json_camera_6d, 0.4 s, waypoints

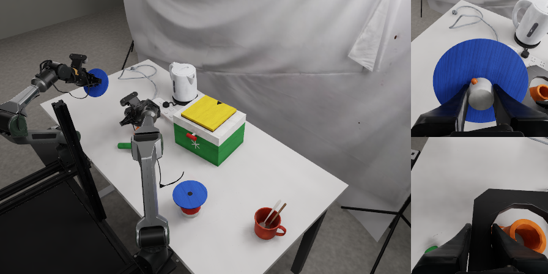R -324 -89 1450, -50 9 86, 72 -50 47, 26. L -478 -234 1391, 27 3 96, 95 16 -27, 30. Camera 1037, 0 -74 -68
{"right": {"position": [-0.324, -0.089, 1.450], "rotation": [-0.476, -0.860, -0.185, 0.725, -0.503, 0.471], "gripper": 0.026}, "left": {"position": [-0.478, -0.234, 1.391], "rotation": [0.162, -0.987, -0.012, 0.949, 0.159, -0.273], "gripper": 0.030}}

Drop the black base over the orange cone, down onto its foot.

{"right": {"position": [-0.327, -0.079, 1.456], "rotation": [-0.456, -0.874, -0.169, 0.726, -0.475, 0.496], "gripper": 0.011}, "left": {"position": [-0.478, -0.234, 1.391], "rotation": [0.163, -0.987, -0.011, 0.949, 0.159, -0.273], "gripper": 0.018}}
